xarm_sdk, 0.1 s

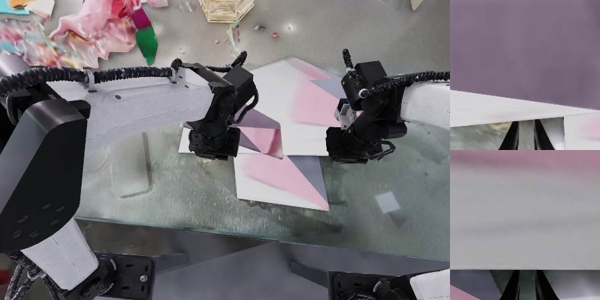R 281 -218 14, -5 2 -100, -1 -100 -2, 16. L 272 65 14, -7 -1 -100, -9 -100 2, 16. Camera 71 9 556, 37 7 -93, 7 -100 -5
right.set_servo_cartesian([280.6, -218.2, 13.9, -178.9, 2.7, -0.7])
right.set_gripper_position(142)
left.set_servo_cartesian([271.8, 65.1, 13.7, 178.8, 4.2, -5.3])
left.set_gripper_position(141)

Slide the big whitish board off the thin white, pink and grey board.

right.set_servo_cartesian([294.0, -194.2, 44.6, -171.6, 0.0, 0.6])
right.set_gripper_position(292)
left.set_servo_cartesian([300.2, 72.5, 43.9, 171.6, 0.9, -17.2])
left.set_gripper_position(291)
